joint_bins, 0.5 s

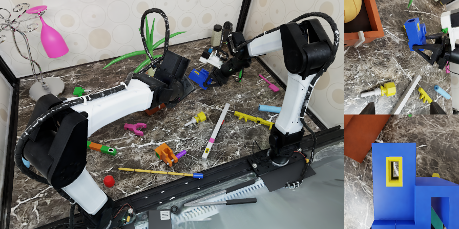R joints -2 104 61 -25 -37 -38, 384 -215 57, 32 59 -74, 72 -66 -22, 42. L joints -58 89 66 -19 -9 -63, 262 -51 180, 52 -52 -67, -1 -79 61, 59. Camera -237 166 730, 59 -21 -78, -34 -94 0

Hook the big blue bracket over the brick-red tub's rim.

133 116 94 149 86 109 0 128 128 129 127 127 128 157
